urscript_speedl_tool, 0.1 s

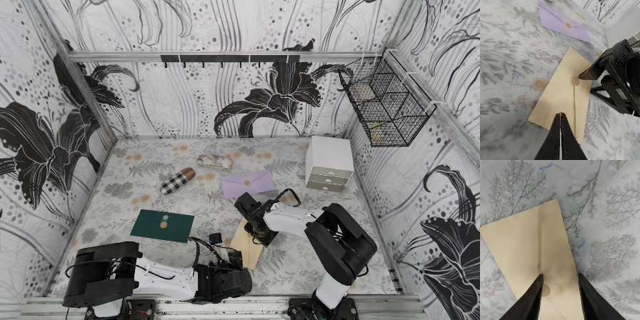R 71 860 367, 4 97 22, 76 11 -64, 51. L -22 835 286, 28 60 75, 90 -44 2, 0. Camera 878, 0 77 64, 100 0 0

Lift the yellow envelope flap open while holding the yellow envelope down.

speedl(in_tool([-0.032, 0.008, -0.013, 0.00, 0.00, 0.00]), a=5) # right
rq_move(121) # right
speedl(in_tool([-0.014, -0.009, -0.035, -0.02, -0.02, 0.00]), a=5) # left
rq_move(255) # left
